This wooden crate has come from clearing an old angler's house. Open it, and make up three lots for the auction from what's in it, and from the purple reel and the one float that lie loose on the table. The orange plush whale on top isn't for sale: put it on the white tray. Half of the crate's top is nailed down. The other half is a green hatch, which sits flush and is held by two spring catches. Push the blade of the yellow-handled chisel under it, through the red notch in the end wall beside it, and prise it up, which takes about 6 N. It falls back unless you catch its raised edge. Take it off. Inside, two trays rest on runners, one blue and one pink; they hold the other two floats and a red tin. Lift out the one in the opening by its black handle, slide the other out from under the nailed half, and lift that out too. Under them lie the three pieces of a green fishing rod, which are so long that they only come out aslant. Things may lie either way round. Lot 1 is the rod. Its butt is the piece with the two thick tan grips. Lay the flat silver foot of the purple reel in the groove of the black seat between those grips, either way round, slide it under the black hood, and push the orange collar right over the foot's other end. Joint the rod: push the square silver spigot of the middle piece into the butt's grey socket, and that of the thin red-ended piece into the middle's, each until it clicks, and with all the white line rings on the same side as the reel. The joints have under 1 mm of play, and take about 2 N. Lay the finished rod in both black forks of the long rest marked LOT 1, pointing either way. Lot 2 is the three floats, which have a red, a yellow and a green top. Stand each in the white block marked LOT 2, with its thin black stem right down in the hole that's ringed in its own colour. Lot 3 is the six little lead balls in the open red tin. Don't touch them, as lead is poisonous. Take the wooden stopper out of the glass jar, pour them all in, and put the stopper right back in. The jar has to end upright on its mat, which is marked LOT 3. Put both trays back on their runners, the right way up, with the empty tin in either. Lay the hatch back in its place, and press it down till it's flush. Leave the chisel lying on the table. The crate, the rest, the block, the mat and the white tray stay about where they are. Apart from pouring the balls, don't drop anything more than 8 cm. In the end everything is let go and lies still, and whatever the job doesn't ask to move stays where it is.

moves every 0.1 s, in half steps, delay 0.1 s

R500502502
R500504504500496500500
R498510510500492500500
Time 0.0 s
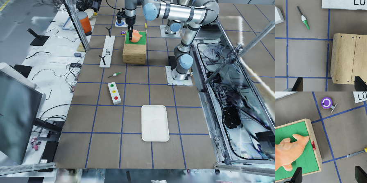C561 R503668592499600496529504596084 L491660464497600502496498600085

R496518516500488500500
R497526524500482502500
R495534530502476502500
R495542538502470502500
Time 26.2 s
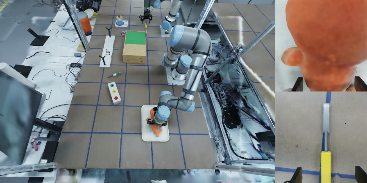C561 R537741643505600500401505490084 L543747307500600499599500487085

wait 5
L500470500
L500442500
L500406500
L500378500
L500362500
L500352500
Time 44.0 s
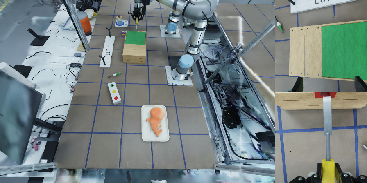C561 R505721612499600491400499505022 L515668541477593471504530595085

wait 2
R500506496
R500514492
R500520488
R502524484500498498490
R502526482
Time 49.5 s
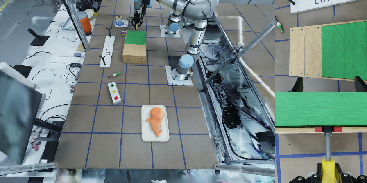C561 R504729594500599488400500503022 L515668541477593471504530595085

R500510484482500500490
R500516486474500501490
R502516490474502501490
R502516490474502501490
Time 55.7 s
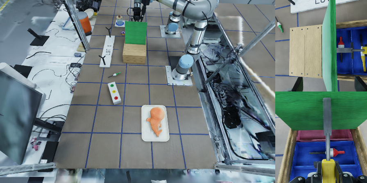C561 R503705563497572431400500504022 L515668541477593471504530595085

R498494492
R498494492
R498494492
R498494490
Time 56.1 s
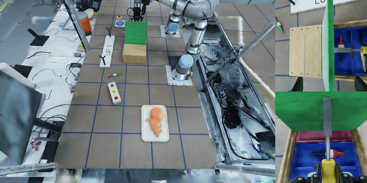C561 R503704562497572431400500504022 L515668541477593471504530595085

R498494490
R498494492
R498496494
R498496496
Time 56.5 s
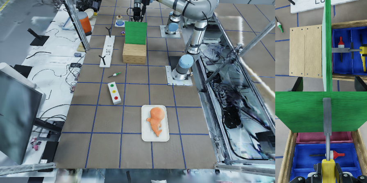C561 R503704561497572431400500504022 L515668541477593471504530595085

R498496498
R498496498
hold
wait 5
L496510496498500500460
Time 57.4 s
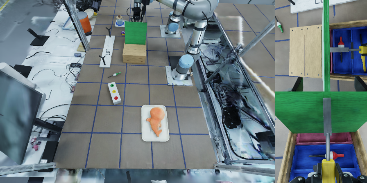C561 R503703560497572431400500504022 L515668541477593471504530595085

L492520494498500500460
L490528490496500500460
L486534490
L488532490496500500470
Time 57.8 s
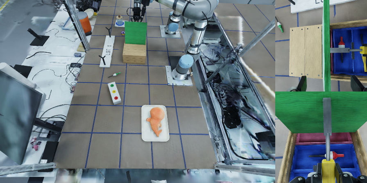C561 R503703560497572431400500504022 L514669541477593471504531595067

L488530490496500500485
L490528490
L490526492
L492524492
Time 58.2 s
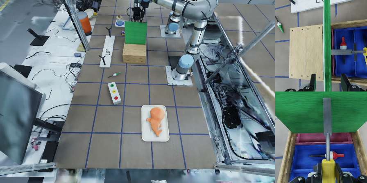C561 R503703560497572431400500504022 L513673540477592469504532595044

L492522492
L494522492
L494520494
L494518494
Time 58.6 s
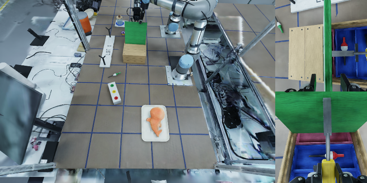C561 R503703560497572431400500504022 L512676539478592469504533594044

L494516494
L496514494
L496512494
L496512496
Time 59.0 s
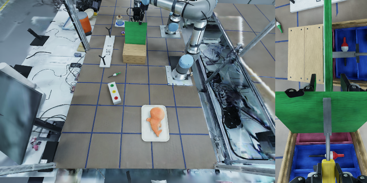C561 R503703561497572431400500504022 L512678538478592469504533594044

L496510496
L496508496
L496506496
L496506496
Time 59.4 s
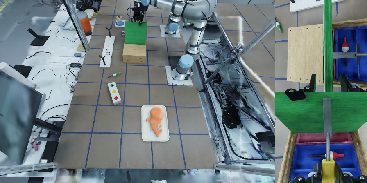C561 R503703560497572431400500504022 L511679538478592469504533594044

L498506496
L498506496
L498508496
L496506496
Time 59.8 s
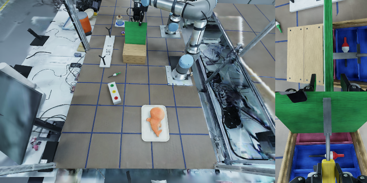C561 R503703560497572431400500504022 L511680537478592469504533594044

L496506496
L496506496
L496506496
L498504498
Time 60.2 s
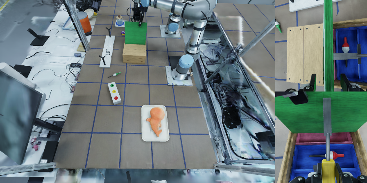C561 R503703560497572431400500504022 L511681537478592469504533594044

L498502498
hold
hold
hold
L498500498500500500460
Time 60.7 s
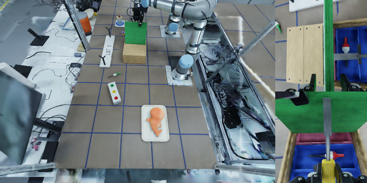C561 R503703560497572431400500504022 L511681537478592469504533594044

L500500498500500500460
L500500500500500500460
hold
L500500500500500500466
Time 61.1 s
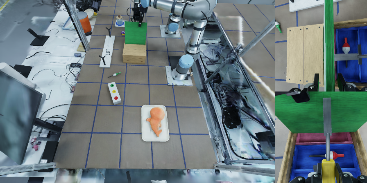C561 R503703560497572431400500504022 L511681537478592469504533594026

L500500500500500500482
L500500500500500500487
L500500500500500500487
L500500500500500500487
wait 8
R500500512504500500490 L502490502
R501500524510500500490 L502482502502500500490
R501500536514500500490 L504472504
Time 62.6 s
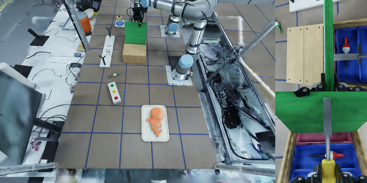C561 R503704561497573431400500504022 L511681537478592469504533594013

R501498544518500500490 L504466504504500500490
R501496548518500500490 L506462504
R503496544516500500490 L504466504504500500490
R503496544518500500490 L504470502
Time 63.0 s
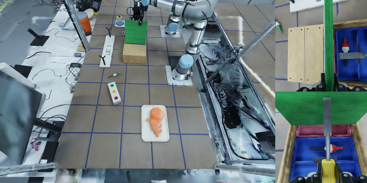C561 R503704565497577436400500504022 L511678537478593470504532595013

R503496546518500500490 L504474500
R503496548520500499490 L502476498504500500490
R503496550520500499490 L502478496
R503496550520500499490 L502478494
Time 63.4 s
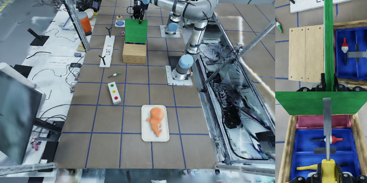C561 R503703571498582442400500504022 L512675537478593471504531595013

R509498548522500499490 L502482486
R517500546524500499490 L501484478
R523502543526500499490 L499488472
R521502531522500499490 L501492476
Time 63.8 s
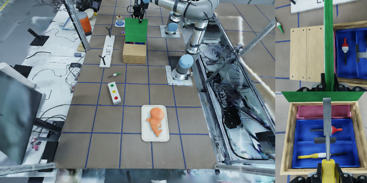C561 R504703577498587450400500504022 L512673536478593472504530595013

R525504519518500500490 L499496470
R526506507514500500490 L499496466502500500490
R530508501512500500490 L497498460
R532510497512500500490 L497498454
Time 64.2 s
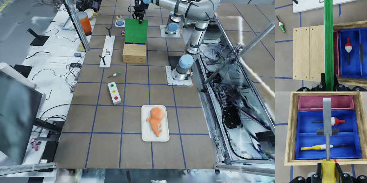C561 R507704580498590457400500504022 L512672532478593472504530595013

R532510495512500500490 L497498452
R532510493512500500490 L499498454
R534510491512498500490 L499498454
R538510491512498500490 L499498454
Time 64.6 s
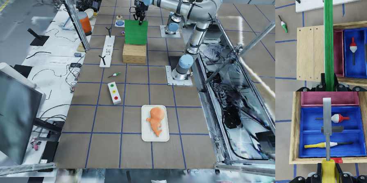C561 R510705579498592462400500504022 L511672527478593472504529596013

R542512489514500500490 L499500452
R544512489514500500490 L497500450
R546514487514500500490 L497500450502500500490
R546514487514500500490 L497498450
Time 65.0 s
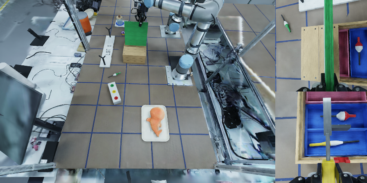C561 R515706578498594467400500504022 L511672521478594472504529596013

R546514487514500500490 L499498450
R544514487514500500490 L499498452
R546514487514500500490 L499498452
R546514487514500500490 L497500452
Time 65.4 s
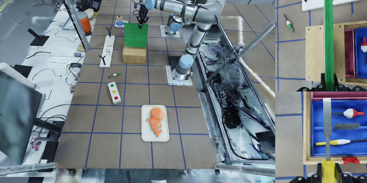C561 R520708577498596473400499504022 L511672515478594473504529596013

R548514487514500500490 L497500452
R548514487516500500490 L497500452
R548514487516500498490 L497500452502500500490
R548514487516500498490 L499498450
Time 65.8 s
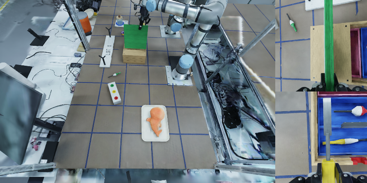C561 R526709575499598479400499504022 L511672509478594473504529596013

R548514487516500498490 L499498450
R548514487514500500490 L499498450
R546514487514500500490 L497498452
R546514487514500500490 L497500452
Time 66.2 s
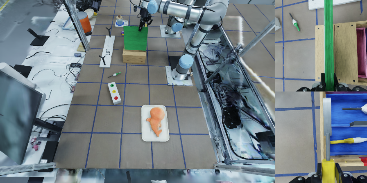C561 R531711574499599485400500504022 L510671503478594474504528596013

R544516489514500500490 L497500452
R544516489512500500490 L497500450
R542516489512500500490 L499500450
R542516489512500500490 L499498450502500502490
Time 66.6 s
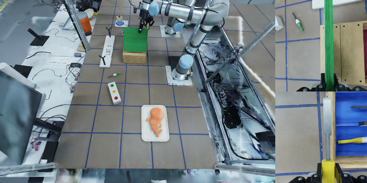C561 R536712572500600491400500504022 L510671497478594474504528596013

R542516489512500500490 L499498450
R540516489512500500490 L497498454
R540522489510500500490 L497500458
R538526489508500500490 L497500462
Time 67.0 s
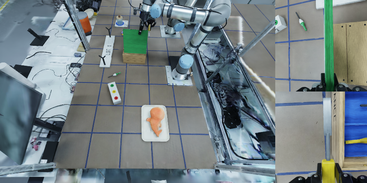C561 R541714571500600496400500504022 L510671491478594474504527596013

R536532489 L499500466
R536534491 L499500468
R534536491 L499500468
R534536491504500500490 L497498468
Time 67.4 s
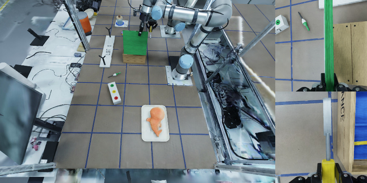C561 R545718570500600498400500504022 L510671487477594474504527596013

R534536491 L497498470
R530538491 L497500474
R528542491 L499504478
R526544493 L500506482
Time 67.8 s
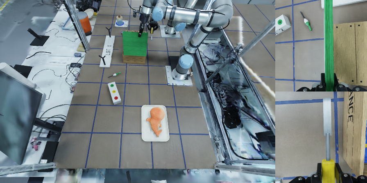C561 R549722568500600499400500504022 L510671483477594474504527596013

R524546493 L500506484
R524546493 L498508486
R522546493 L498508486
R522546493 L498508488
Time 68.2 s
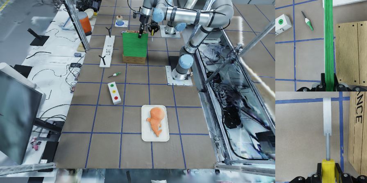C561 R551727568500600500400500504022 L509672481477594474504527596013

R518540496 L500506490
R514540498 L500508492
R510542498 L500510496
R508546500 L500514496
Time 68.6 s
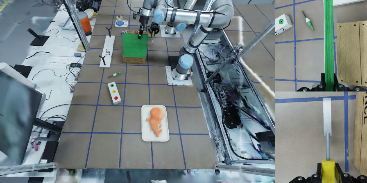C561 R553732567500600500400500504022 L509673480477594474504527596013

R506548500 L500516498
R506550500 L498518498
R506550500 L498518500
R506552500 L498518500
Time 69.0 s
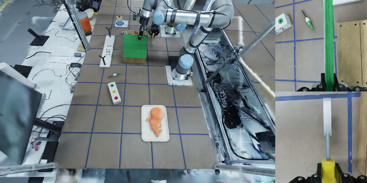C561 R554737567500600500400500504022 L509675479477594474504527596013

R504544500 L500516500
R504540500 L500524500
R504534500 L500532500
R504532500 L498540500
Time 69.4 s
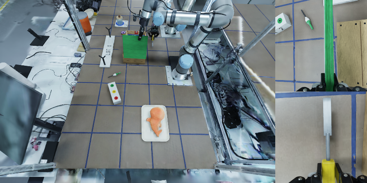C561 R554743567500600500400500504022 L509677479477594474504527596013

R504530500 L498546502
R502528500 L498550502
R502528500 L498550502
R502528500 L500550502
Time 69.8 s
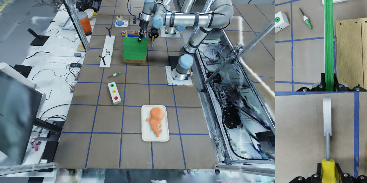C561 R554746567500600500400500504022 L509682479477594474504527596013

R502524500 L500550502
R502518500 L500550502
R504514500 L500550504
R504510500 L500550504
